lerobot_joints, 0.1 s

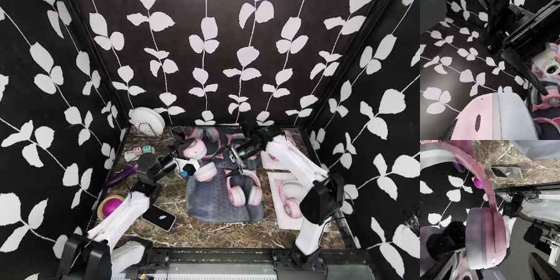R joints 29 107 103 -68 -59 81, 275 11 274, -28 83 -48, -75 -50 -43, 78. L joints -16 66 38 37 36 60, 319 107 339, 59 -80 12, -28 -34 -90, 58. Camera -109 58 897, 64 -1 -77, 0 -100 2
{"right_j1.pos": 29.3, "right_j2.pos": 106.8, "right_j3.pos": 102.8, "right_j4.pos": -68.3, "right_j5.pos": -59.3, "right_j6.pos": 80.8, "right_grip.pos": 86, "left_j1.pos": -16.3, "left_j2.pos": 65.9, "left_j3.pos": 37.5, "left_j4.pos": 37.2, "left_j5.pos": 36.1, "left_j6.pos": 59.8, "left_grip.pos": 64}

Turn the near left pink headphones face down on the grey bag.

{"right_j1.pos": 33.6, "right_j2.pos": 102.1, "right_j3.pos": 94.0, "right_j4.pos": -52.0, "right_j5.pos": -57.6, "right_j6.pos": 89.9, "right_grip.pos": 86, "left_j1.pos": -16.3, "left_j2.pos": 65.9, "left_j3.pos": 37.5, "left_j4.pos": 37.1, "left_j5.pos": 36.1, "left_j6.pos": 59.7, "left_grip.pos": 21}
